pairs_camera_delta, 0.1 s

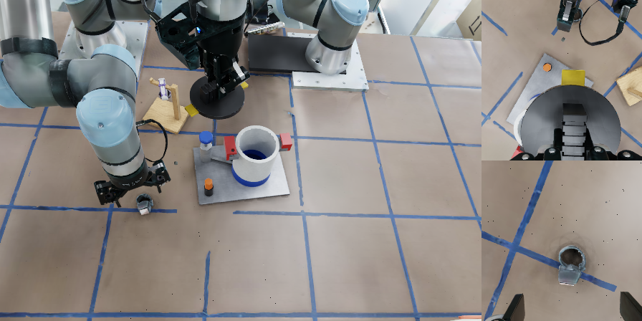R -230 82 764, -9 49 87, 90 -33 28, 88. L -44 -136 629, -9 49 87, -65 -69 32, 21. Camera 811, 9 -49 -87

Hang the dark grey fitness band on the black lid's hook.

R: position x=-1 y=+3 z=+7 rotation rx=-0.2 ry=+1.1 rz=+2.0 grip=-36 | L: position x=+0 y=+0 z=+0 grip=-21
